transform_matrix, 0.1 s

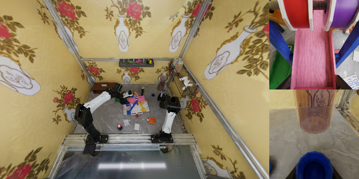R 497 -401 27, 89 -14 -43, -16 -99 -1, 45. L 318 16 196, 10 -66 -75, -99 -15 0, 69. Camera -134 -53 893, 65 0 -76, 0 -100 -1
right matrix: 0.427 -0.160 0.890 0.497 -0.076 -0.987 -0.141 -0.401 0.901 -0.007 -0.433 0.027; gripper: 0.045
left matrix: 0.113 -0.989 0.099 0.318 -0.740 -0.150 -0.656 0.016 0.663 0.001 -0.748 0.196; gripper: 0.069

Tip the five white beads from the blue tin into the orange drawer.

right matrix: 0.399 -0.194 0.896 0.503 -0.082 -0.981 -0.175 -0.404 0.913 -0.004 -0.407 0.028; gripper: 0.000
left matrix: 0.113 -0.989 0.099 0.318 -0.740 -0.150 -0.656 0.016 0.663 0.001 -0.749 0.196; gripper: 0.029
